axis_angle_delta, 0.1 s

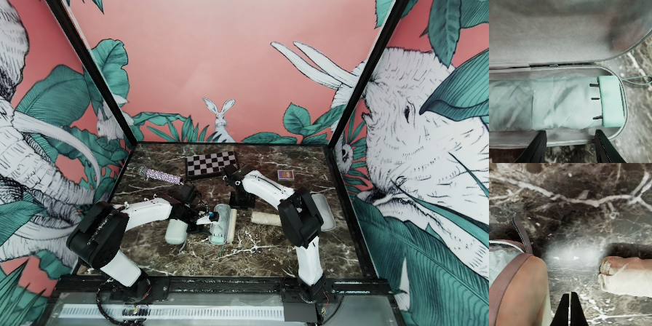R 294 -60 72, 1 1 -100, -9 -100 -1, 2. L 224 75 35, -7 -61 -79, -99 12 -1, 47. Camera -119 -60 889, 63 -1 -77, 1 -100 1

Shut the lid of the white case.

right position: -0.1 1.7 0.0; rotation: -0.33 0.33 -0.88 1.0; gripper: 0.1
left position: 0.0 0.7 -1.1; rotation: 0.87 0.26 0.42 0.9; gripper: 4.8
